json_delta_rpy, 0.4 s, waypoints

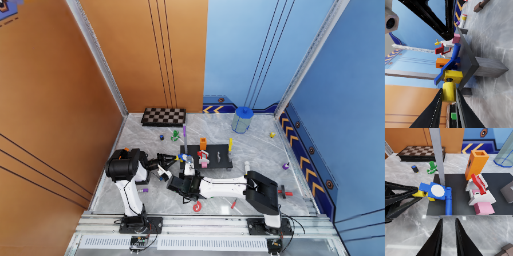R 245 75 104, 85 2 -53, 3 -100 0, 21. L 315 166 87, 33 -94 -5, -16 0 -99, 23. Camera -131 52 897, 64 1 -77, 1 -100 -1

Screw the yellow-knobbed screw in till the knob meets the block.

{"right": {"position": {"x": 0.1, "y": -0.1, "z": -0.3}, "rotation": {"roll": -0.2, "pitch": 0.3, "yaw": 0.4}, "grip": 0.22}, "left": {"position": {"x": -2.1, "y": -5.8, "z": 0.5}, "rotation": {"roll": -0.2, "pitch": 0.2, "yaw": -1.1}, "grip": 0.18}}
